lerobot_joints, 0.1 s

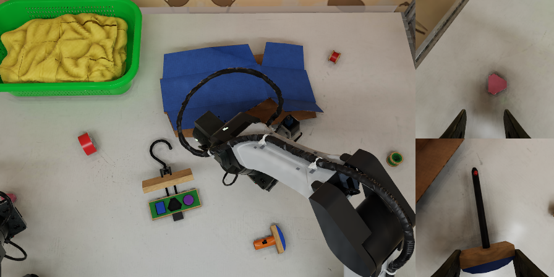R joints 42 113 76 -63 32 93, 295 -163 42, 24 -50 -83, -77 -62 15, 59. L joints 27 42 15 -27 -5 -3, 184 415 43, 49 35 -80, 53 -84 -4, 44. Camera 14 -27 834, 40 1 -92, 0 -100 -1
{"right_j1.pos": 41.9, "right_j2.pos": 112.9, "right_j3.pos": 75.6, "right_j4.pos": -63.1, "right_j5.pos": 32.3, "right_j6.pos": 93.2, "right_grip.pos": 63, "left_j1.pos": 26.9, "left_j2.pos": 42.1, "left_j3.pos": 15.5, "left_j4.pos": -26.9, "left_j5.pos": -4.8, "left_j6.pos": -3.2, "left_grip.pos": 46}

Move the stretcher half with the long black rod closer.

{"right_j1.pos": 41.9, "right_j2.pos": 114.4, "right_j3.pos": 75.6, "right_j4.pos": -64.8, "right_j5.pos": 33.1, "right_j6.pos": 96.7, "right_grip.pos": 19, "left_j1.pos": 27.0, "left_j2.pos": 41.4, "left_j3.pos": 15.3, "left_j4.pos": -24.0, "left_j5.pos": -1.6, "left_j6.pos": -2.5, "left_grip.pos": 47}
